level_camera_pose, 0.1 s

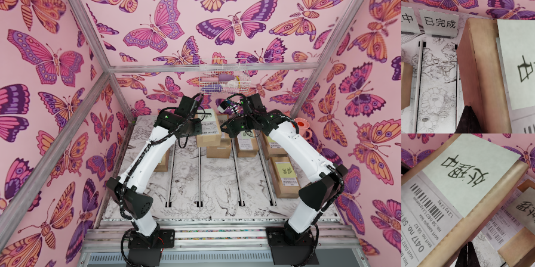R 85 575 483, -67 65 35, 59 18 79, 0. L -38 578 481, 19 80 57, 97 -22 -1, 0. Camera 887, -1 78 62, 100 1 0
R521644371433565535559518579000 L491644370519580557597478499000

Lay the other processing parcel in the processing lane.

R510635360425555536554520582000 L491641363534575557594468486000
